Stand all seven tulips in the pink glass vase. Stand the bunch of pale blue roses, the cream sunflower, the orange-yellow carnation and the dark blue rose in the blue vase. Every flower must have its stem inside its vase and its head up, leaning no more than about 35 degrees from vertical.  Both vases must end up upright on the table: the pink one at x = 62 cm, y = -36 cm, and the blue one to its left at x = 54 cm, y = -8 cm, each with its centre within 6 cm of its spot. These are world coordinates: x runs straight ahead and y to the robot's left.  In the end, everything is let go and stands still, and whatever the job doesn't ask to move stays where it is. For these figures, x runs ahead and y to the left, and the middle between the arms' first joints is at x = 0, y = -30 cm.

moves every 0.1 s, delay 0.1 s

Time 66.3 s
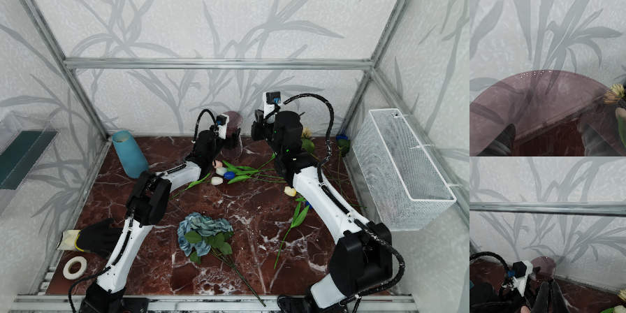C550 R514628400468510594594509532000 L494680439549501587587500451071

L500504500
L500504500
L500504500
L500504500499500501525
L500504500499500501525
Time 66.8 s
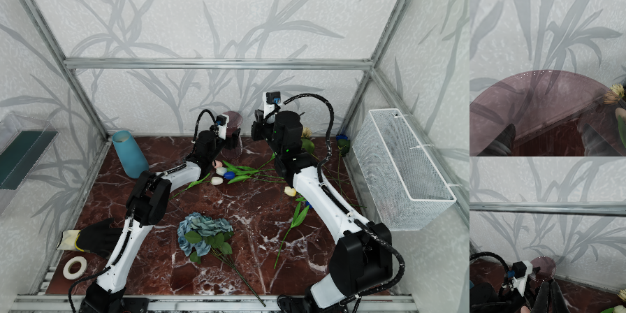C550 R514628400468510594594509532000 L494680439549501587587500451072

L500504500498500501523
L500514500494500503500
L500518501493500504500
L500518501493500504500
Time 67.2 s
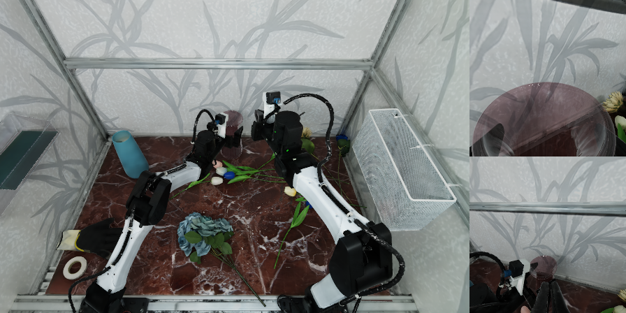C550 R514628400468510594594509532000 L494676439549495587587500451094

L500517501493500504500
L499514497494500503500
L497511493496500502500
L491506484
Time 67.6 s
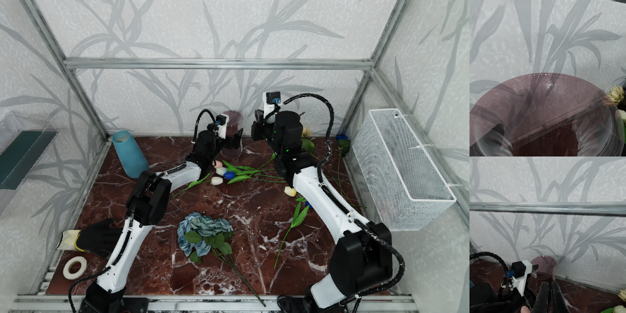C550 R514628400468510594594509532000 L494681439549501587587500451094

L486499475
L482483466
L480469463506500497500
L480464464508500496500
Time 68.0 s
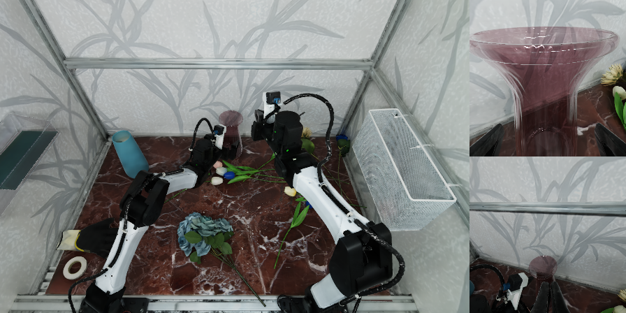C550 R514628400468510594594509532000 L489689429548511587587500451094

L479470464507502498500
L478479463504504501500
L481486466502505503500
L479493469500508506500
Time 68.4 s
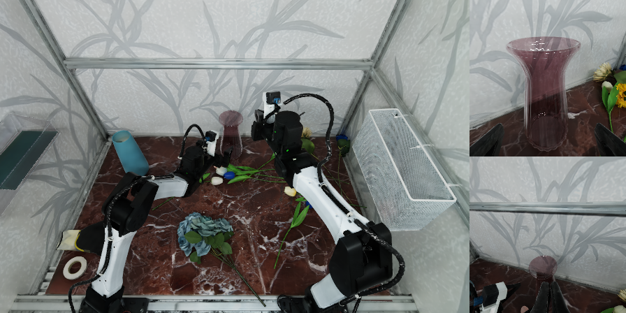C550 R514628400468510594594509532000 L483685417550512586586501449094

L476500472498510509500
L478504476497510509500
L478513475494511511486
L479521472492513513486
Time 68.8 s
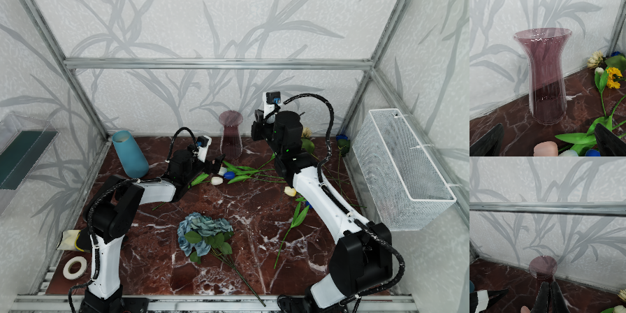C550 R514628400468510594594509532000 L476686410555518581582505443089

L483522474492512512492
L483523476491513514487
L483524476490515516487
L483526476487517518483
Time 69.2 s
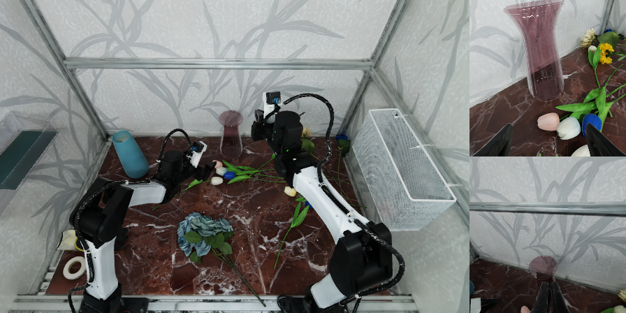C550 R514628400468510594594509532000 L470692404560532573575510434069

L484526476486517519489
L488525478485518519486
L491519480486519519492
L494511484490515513500
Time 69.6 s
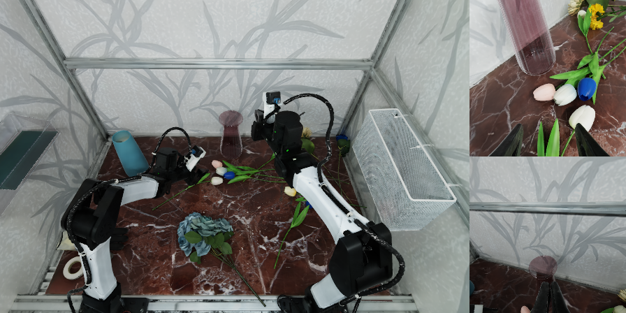C550 R514628400468510594594509532000 L465699400562552559562514423051

L494512484489514514493
L493517483487514515493
L495513487489512512500
L494518487487512513494
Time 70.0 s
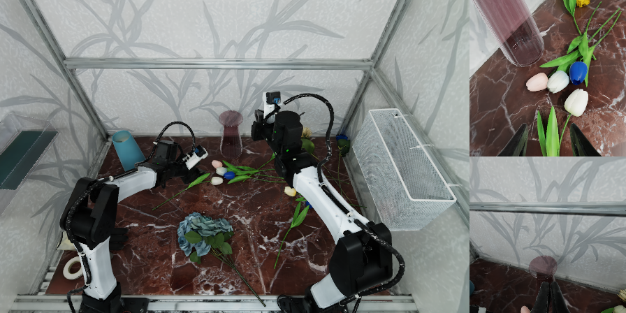C550 R514628400468510594594509532000 L465697398561563549551517416044

L492528484483513516494
L492531484480515518494
L491529483479516520500
L490528481479516521500
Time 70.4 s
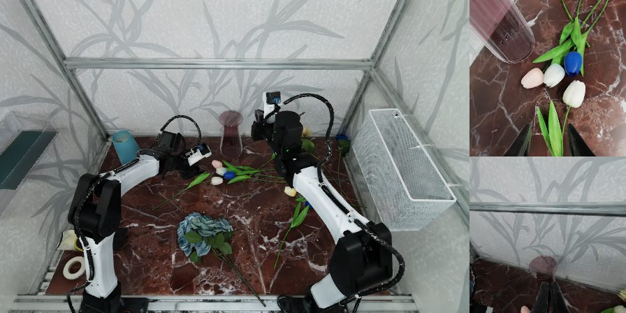C550 R514628400468510594594509532000 L465699399556575535537515409036

L490528478478516522500
L490528476477516522500
L490528474477516523500
L492526472480512518500
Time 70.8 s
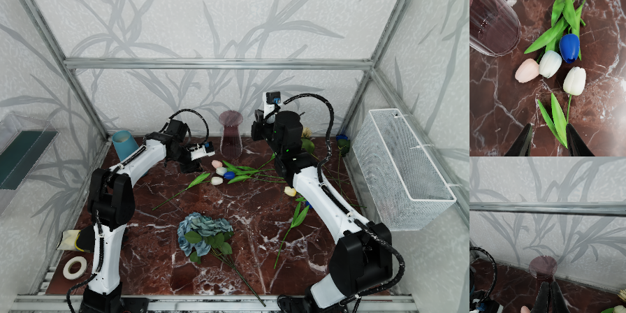C550 R514628400468510594594509532000 L463701401544587520523510403036

L491523470483508513500
L490520472486504508500
L492516480490502505500
L495513487493502503500
